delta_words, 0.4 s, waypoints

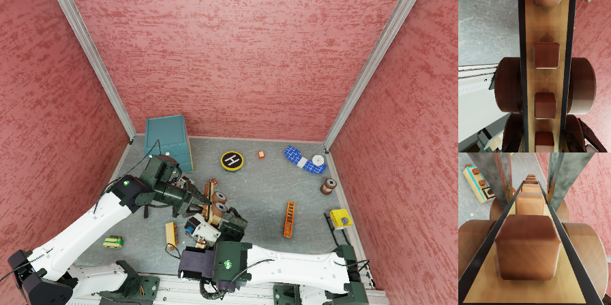R -5 615 233, 1 53 84, 45 -76 47, 89. L -70 610 280, 84 53 -7, 50 -73 47, 31. Camera 896, 1 77 64, 100 -1 0

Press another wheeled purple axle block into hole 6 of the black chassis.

R left 13 up 2 ccw 1 tipleft 4 close 1 L right 4 near 2 tipnear 1 cw 1 tipright 1 close 31
